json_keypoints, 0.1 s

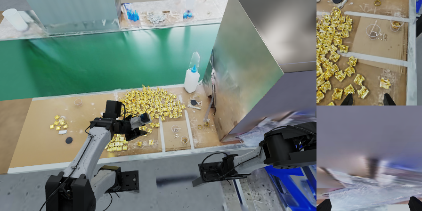R 105 -531 224, 84 -2 -55, 0 -100 3, 95. L 204 100 119, 16 -68 -71, -98 -17 -5, 40. Camera -93 47 840, 50 -3 -87, -10 -100 -2
{"right": {"points": [4.9, -528.4, 289.5, 105.4, -473.4, 221.9, 105.1, -587.9, 225.5]}, "left": {"points": [184.7, 182.3, 205.2, 174.1, 95.3, 117.9, 233.1, 105.6, 121.0]}}

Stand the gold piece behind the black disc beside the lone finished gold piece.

{"right": {"points": [5.0, -528.3, 289.7, 105.5, -473.3, 222.1, 105.3, -587.8, 225.7]}, "left": {"points": [189.0, 216.9, 249.0, 185.0, 137.3, 154.4, 241.4, 158.5, 153.3]}}
